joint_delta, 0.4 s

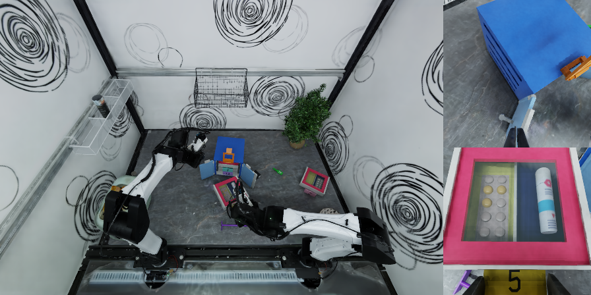R joints 72 77 47 -30 28 40, 173 -27 120, 60 29 -75, 42 -91 -2, 56. L joints -14 90 74 -37 21 16, 390 142 192, 45 -46 -76, -62 -78 11, 0. Camera -126 52 888, 64 0 -77, 0 -100 1

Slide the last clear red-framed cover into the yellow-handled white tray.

R509730608544666707485 L478548475563452551500
